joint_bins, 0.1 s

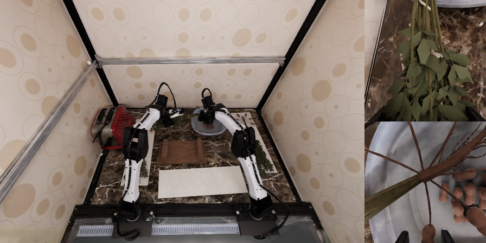R joints 22 144 133 -52 -1 40, 555 -85 85, 42 19 -89, -24 -92 -31, 34. L joints -16 130 114 -41 16 63, 543 127 116, 42 -37 -83, -91 -22 -36, 77. Camera -127 67 896, 64 -1 -77, -1 -100 0

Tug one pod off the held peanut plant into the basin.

127 130 131 126 127 127 79 128 128 128 128 128 128 101
